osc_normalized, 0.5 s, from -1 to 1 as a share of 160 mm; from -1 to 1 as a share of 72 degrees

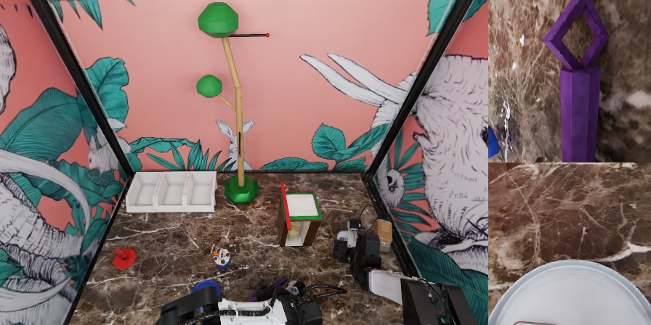R 364 -345 36, 74 -9 -67, -11 -99 0, 74. L 200 -40 24, 62 19 -76, -66 -40 -64, 33. Camera -48 15 882, 70 1 -71, 0 -100 -1

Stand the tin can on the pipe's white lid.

[-0.123, 0.013, 0.395, 0.009, 0.089, 0.001, 0.27, -0.016, -0.008, -0.007, -0.003, 0.003, 0.000, 0.71]
